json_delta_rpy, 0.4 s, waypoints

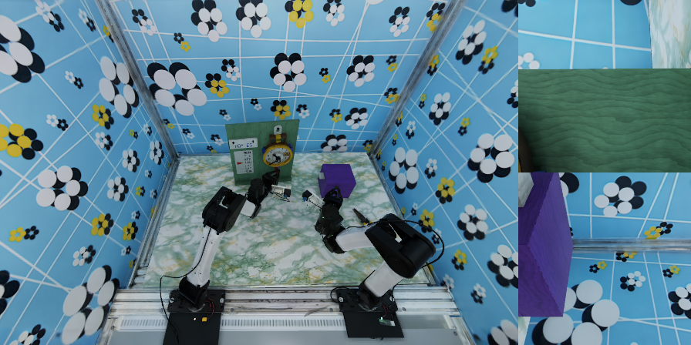R 363 -239 172, 88 -47 0, 0 -1 100, 28. L 526 -12 94, 82 -57 -2, -2 1 -100, 29. Camera -129 66 893, 64 1 -77, 0 -100 -2

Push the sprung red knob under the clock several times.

{"right": {"position": {"x": -0.2, "y": -0.2, "z": -0.6}, "rotation": {"roll": -0.2, "pitch": -0.1, "yaw": -0.3}, "grip": 0.31}, "left": {"position": {"x": -4.6, "y": 4.2, "z": -26.5}, "rotation": {"roll": 2.1, "pitch": 4.5, "yaw": -0.3}, "grip": 0.30}}
